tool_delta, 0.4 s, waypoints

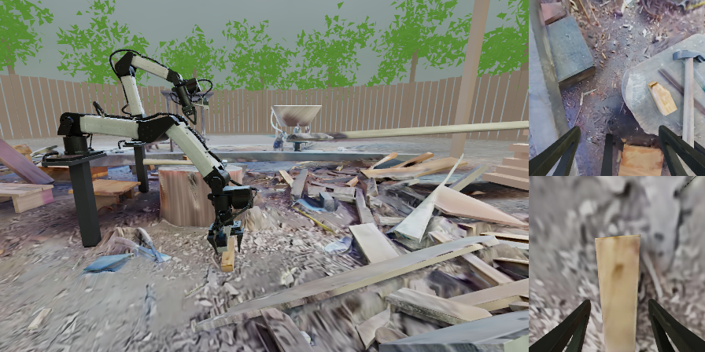R -123 426 753, 9 99 -8, -100 9 -5, 69. L -386 9 1388, 34 94 3, 22 -5 -97, 93. Camera 404, 0 22 98, 100 0 0

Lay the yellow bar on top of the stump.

R498501508500499497445 L501499500500500500501
